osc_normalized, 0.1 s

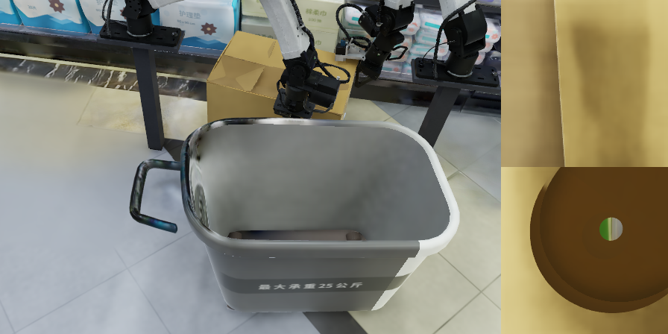R 168 -201 219, -8 29 -95, 97 -19 -13, 0. L -37 -18 233, 30 -1 -95, -18 -98 -4, 0. Camera -1044 0 1203, 64 6 -76, 14 -99 4

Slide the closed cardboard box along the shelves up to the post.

[0.017, 0.004, 0.002, 0.003, -0.002, 0.009, 1.00, 0.012, -0.004, 0.001, 0.003, 0.000, 0.007, 1.00]
